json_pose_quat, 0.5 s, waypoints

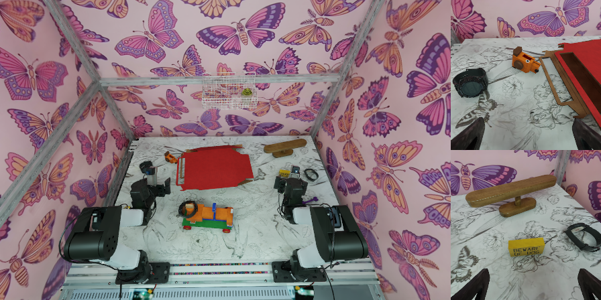R 373 -334 96, 88 -27 -40, -27 -96 3, 92. L 380 297 95, 92 -7 -39, -8 -100 0, 92. Camera -107 -27 906, 63 0 -77, -1 -100 -1
{"right": {"position": [0.373, -0.334, 0.096], "rotation": [0.090, 0.828, -0.107, 0.543], "gripper": 0.092}, "left": {"position": [0.380, 0.297, 0.095], "rotation": [0.022, 0.832, -0.033, 0.554], "gripper": 0.092}}

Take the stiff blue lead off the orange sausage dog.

{"right": {"position": [0.358, -0.304, 0.099], "rotation": [0.043, 0.858, 0.012, 0.511], "gripper": 0.040}, "left": {"position": [0.380, 0.263, 0.130], "rotation": [0.052, 0.849, -0.160, 0.500], "gripper": 0.056}}
